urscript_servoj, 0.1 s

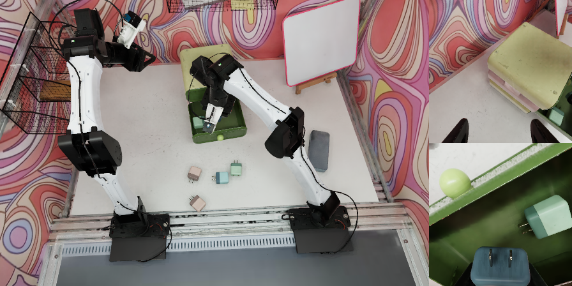R joints 44 139 149 -93 3 -115, 351 25 157, 12 5 -99, 35 93 9, 41. L joints 5 106 121 -64 39 34, 457 241 342, 57 -57 -59, -70 -72 3, 60. Camera -188 39 933, 47 0 -88, -4 -100 -2
servoj([0.7622, 2.4302, 2.5928, -1.6265, 0.0535, -2.0137]) # right
rq_move(145) # right
servoj([0.0952, 1.8520, 2.1111, -1.1211, 0.6773, 0.5974]) # left
rq_move(95) # left

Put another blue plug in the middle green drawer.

servoj([0.7584, 2.4340, 2.5290, -1.6027, 0.0137, -1.9977]) # right
rq_move(186) # right
